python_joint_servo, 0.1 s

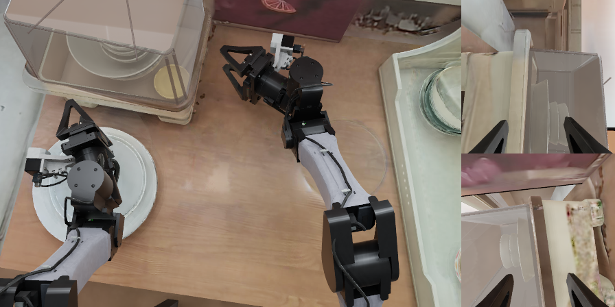R joints 19 141 104 27 -42 86, 582 87 135, 48 87 -13, -13 -8 -99, 60. L joints 7 95 31 59 -23 -93, 421 351 155, 86 50 -10, 8 5 100, 61. Camera 193 26 896, 25 4 -97, 14 -99 0
right.servo_j([0.325, 2.467, 1.813, 0.470, -0.742, 1.504])
right.gripper.move(0.060)
left.servo_j([0.120, 1.665, 0.541, 1.027, -0.408, -1.628])
left.gripper.move(0.061)

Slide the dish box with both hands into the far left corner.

right.servo_j([0.282, 2.323, 1.732, 0.482, -0.859, 1.474])
right.gripper.move(0.061)
left.servo_j([0.099, 1.488, 0.500, 0.905, -0.433, -1.662])
